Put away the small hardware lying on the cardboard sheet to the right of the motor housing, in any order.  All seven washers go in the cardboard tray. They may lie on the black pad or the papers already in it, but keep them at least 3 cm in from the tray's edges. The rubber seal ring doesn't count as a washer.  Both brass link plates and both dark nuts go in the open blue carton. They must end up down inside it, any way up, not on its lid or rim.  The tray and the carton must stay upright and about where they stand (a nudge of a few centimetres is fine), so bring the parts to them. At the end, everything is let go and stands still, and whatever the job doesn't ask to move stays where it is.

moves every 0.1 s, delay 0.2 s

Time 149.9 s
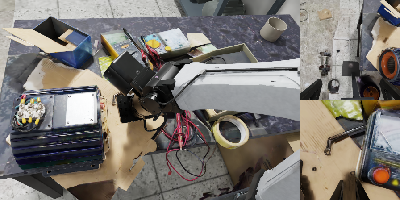C558 R504631320480591537594507532021 L403565287489589545597500524095

R488484502519485518500
R489483502519486517500
R489482502520486517500
R489482502519486516500
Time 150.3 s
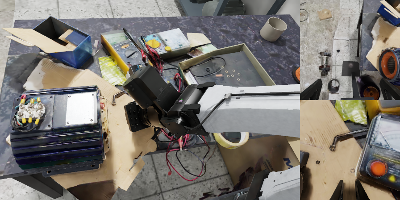C558 R505631319468583545590512542021 L403565287489589545597500524095

R490482501519487515500
R491483500517488513500
R492485498516489512500
R493486498514490510500
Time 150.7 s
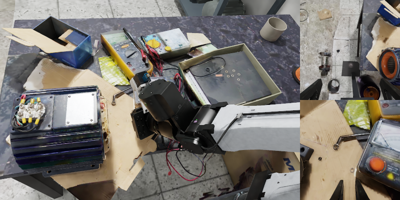C558 R506632318455572553583512554021 L403565287489589545597500524095

R494488498512491509500
R495489497509493507500
R497491496506494506500
R497491496505495505500
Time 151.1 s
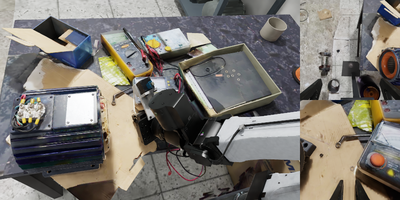C558 R507632317450567556580510559021 L403565287489589545597500524095

R496491497504495505500
R495490498504496505500
R495490498503496505500
R496491497503496505500
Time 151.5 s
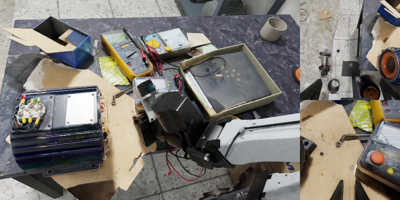C558 R507633317449565556579510560021 L403565287489589545597500524095

R496491497503496505500
R496491497503496505500
R496491497503496505500
R496491497503497504500
R496492497503497504500
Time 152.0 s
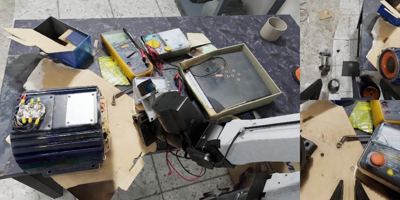C558 R507632317449565556579510560021 L403565287489589545597500524095

R497492497503497504500
R497492497503497504500
R496491497503497504500
R496491497503497504500
R497492497503497504500
R497491497503497504500
R497492497503497504500
R497492497503497504500
R497492497503497504500
R496491497503497504500
R497492497503497504500
R496492497502497504500
R496493497502497504500
R496493497502497503500
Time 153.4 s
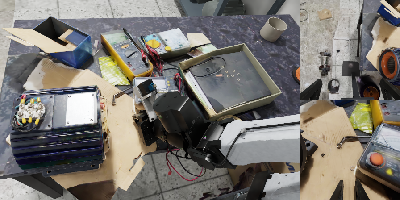C558 R507632317448564557579510561021 L403565287489589545597500524095

R496494497502497503500
R498497496499498501486
R500501496497499499486
R502502495493501497493
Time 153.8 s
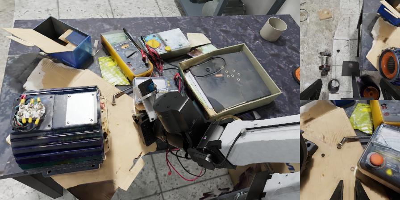C558 R507632317448564557579510561017 L403565287489589545597500524095

R501501495490503496500
R498496498488506495500
R498495498487507494500
R499496498486508493500
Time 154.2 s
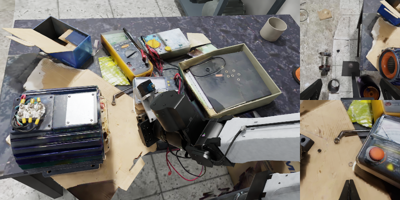C558 R508633317453571553581510558003 L403565287489589545597500524095

R503500497485509490500
R505504496484510488500
R507507495483510486500
R508507494483510485500
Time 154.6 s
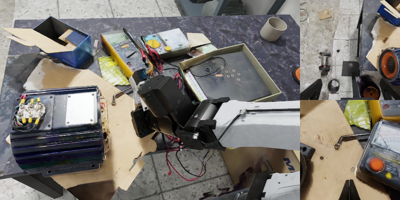C558 R506630319462579548586512549003 L403565287489589545597500524095

R509506494483510484500
R508505495484510483500
R507504495485511483500
R506504495486510484500
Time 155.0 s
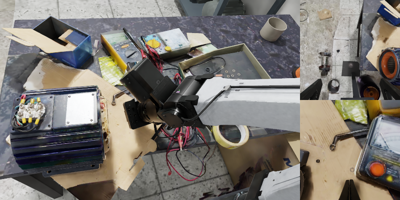C558 R505630319476589538591508540003 L403565287489589545597500524095

R506504496488509485500
R505504496490507487500
R503504496492506488500
R501504498494504491500
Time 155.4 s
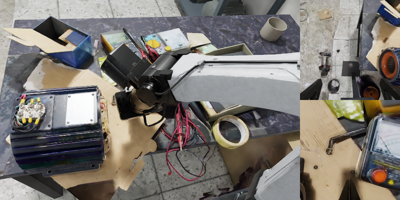C558 R504630321490595529595501531003 L403565287489589545597500524095

R499504500496503494500
R500503498497501496500
R502503497498501497500
R502502496499500497500
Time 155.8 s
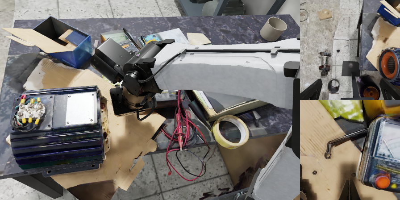C558 R502631322496597526596497528003 L403565287489589545597500524095

R501502497
R501501497
R501501497
R501501497
R500501497
R500501497
R500501497
R500501497
R500501497
R500501498
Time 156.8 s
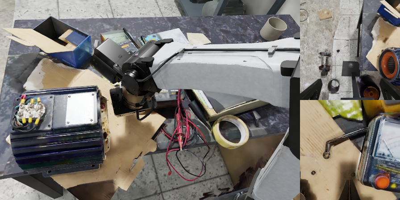C558 R503631322497597525596496528003 L403565287489589545597500524095

R501502498
hold
hold
hold
